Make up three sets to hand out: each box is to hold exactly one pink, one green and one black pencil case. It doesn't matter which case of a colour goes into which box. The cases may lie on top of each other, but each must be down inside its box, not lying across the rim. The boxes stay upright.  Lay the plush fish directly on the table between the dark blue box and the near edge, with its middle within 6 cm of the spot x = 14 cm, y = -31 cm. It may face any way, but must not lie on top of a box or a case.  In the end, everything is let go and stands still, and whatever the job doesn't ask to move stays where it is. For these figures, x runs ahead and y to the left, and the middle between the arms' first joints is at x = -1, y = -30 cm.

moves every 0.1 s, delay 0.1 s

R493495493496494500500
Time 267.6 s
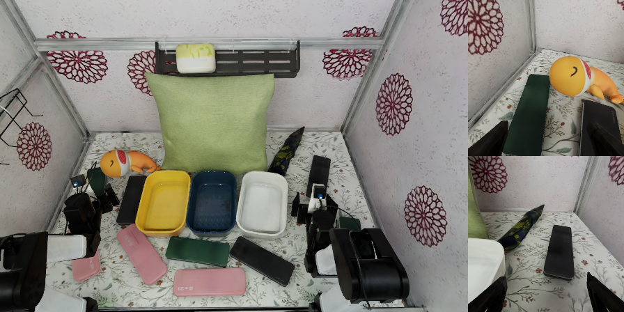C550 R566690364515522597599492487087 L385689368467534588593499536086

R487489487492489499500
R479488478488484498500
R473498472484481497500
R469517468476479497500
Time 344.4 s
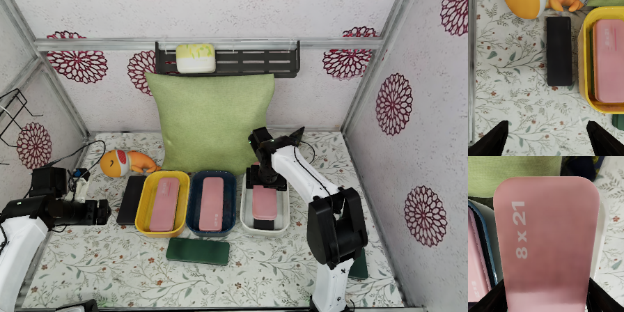C550 R526687369500598521600501495076 L399676340501589546600499499086

R506505503499503498490
R505504503499503498490
R503502502
R502501501
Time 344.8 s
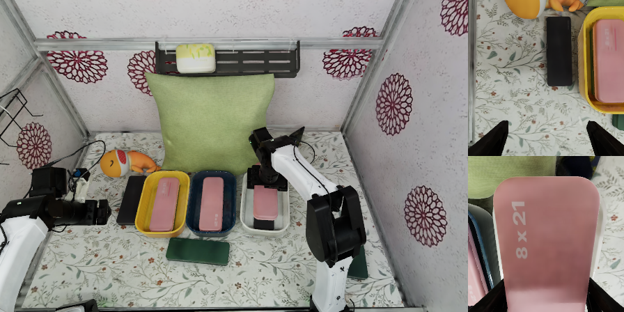C550 R528688370502598519600499493076 L399676340501589546600499499086

hold
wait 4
R501505499501500501490
R502510499
R502518499
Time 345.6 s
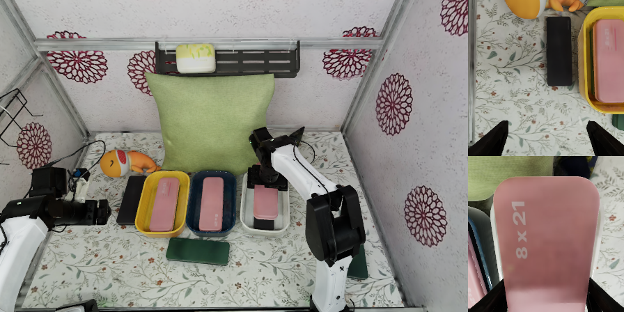C550 R528689370503598519600499492076 L399676340501589546600499499086

R500522500
R498523502
R498525503503500502490
R497527503
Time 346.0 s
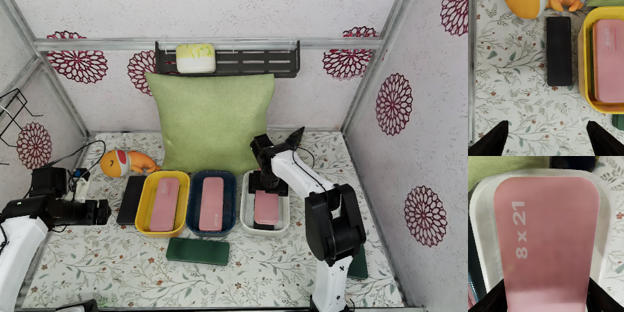C550 R529696369503598519600499492076 L399676340501589546600499499086

R497528503
R497528504
R497529504
R497527503
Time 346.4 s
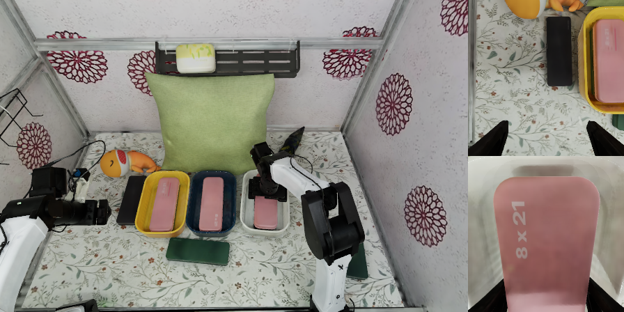C550 R529704369502598519600499491076 L399676340501589546600499499086

R497524503
R497520502
R497517502
R497513501
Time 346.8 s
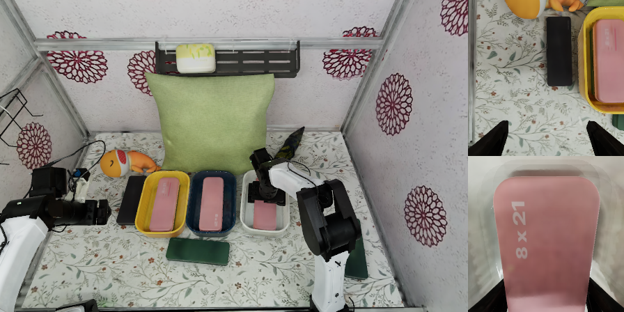C550 R529709370502598521600500491076 L399676340501589546600499499086

R498512499
R498510499500500500514
R498509499500499500511
R498508499500499500510
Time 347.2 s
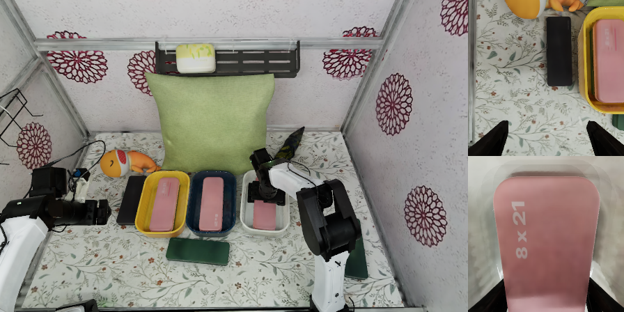C550 R529709370502598521600500491081 L399676340501589546600499499086

R499506497
R499499496
R499494496
R499478496498498499500
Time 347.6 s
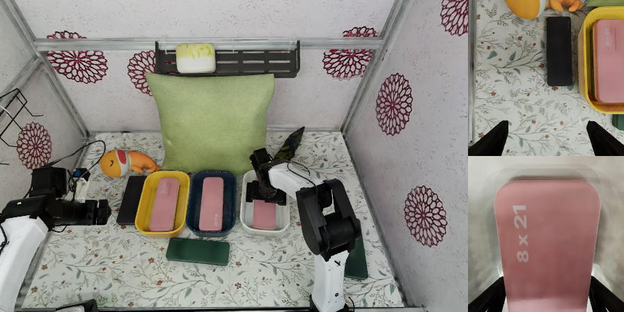C550 R529710370502598521600500491086 L399676340501589546600499499086

R499462497499496499500
R495452496499489497500
R493449491499483494500
R483456481498478491500
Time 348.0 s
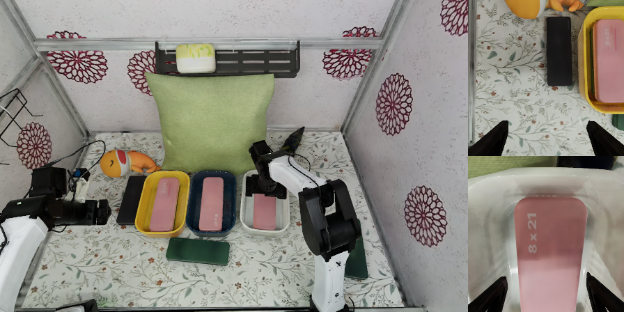C550 R528699372503598521600498496086 L399676340501589546600499499086

R475465474498476490500
R466474468497474489460
R465477468498474489460
R467477471500475489460
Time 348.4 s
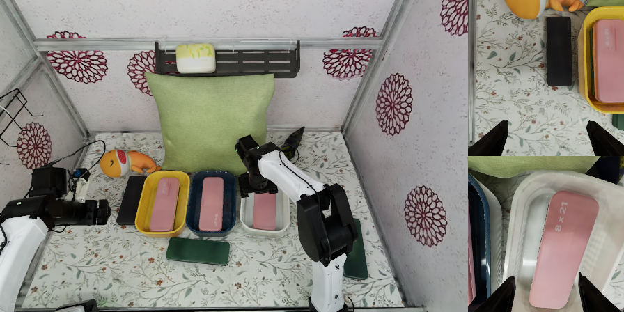C550 R518692366507598520597489519047 L399676340501589546600499499086

R468478473501476489460
R468480474502476490463
R467482474503476490483
R468486475503477490500
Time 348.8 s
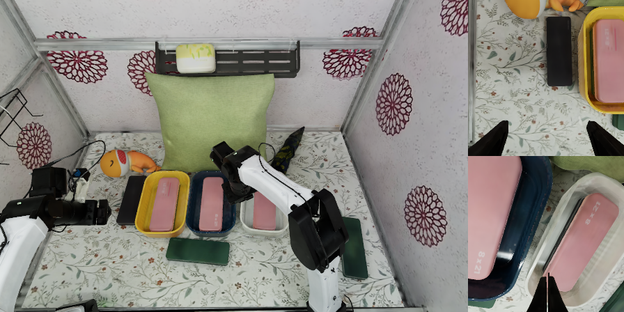C550 R506687358511596524589479542000 L399676340501589546600499499086

R467488475503477489500
R466491476504476489500
R466497476504476489500
R467504476504477488500
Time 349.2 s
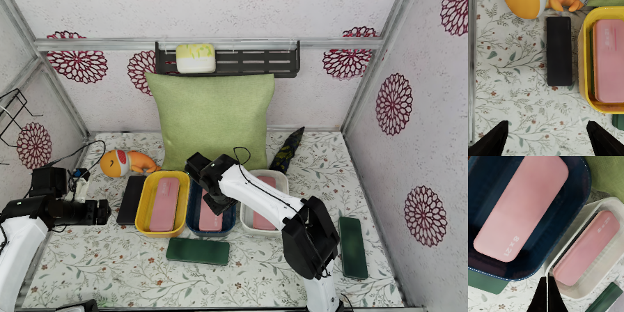C550 R495683351512594531577471558000 L399676340501589546600499499086

R467506477504477489500
R466507479505477490500
R465507480506476491500
R463509481508476492500
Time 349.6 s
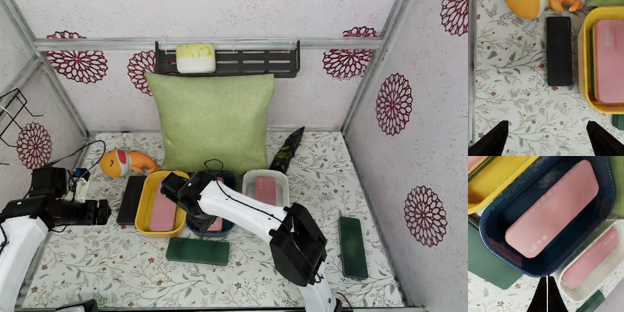C550 R483685342513591538555461574000 L399676340501589546600499499086

R461511482508476492500
R463513484509477493500
R465515485508478494500
R471515488508481496500
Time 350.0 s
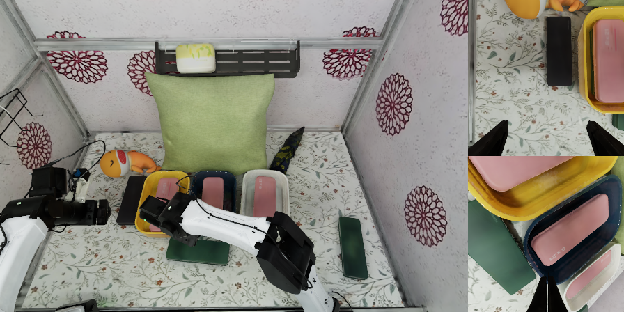C550 R471688335509588547535453581000 L399676340501589546600499499086

R477516490507483496500
R483519492506486495500
R485519493505487496500
R488518494505489496500
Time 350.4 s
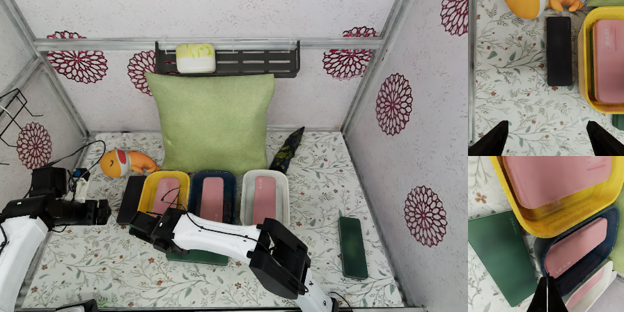C550 R465692333504585553522448582000 L399676340501589546600499499086

R491517495504490497500
R492516496504491498500
R494515496503492498500
R495514496503492498500
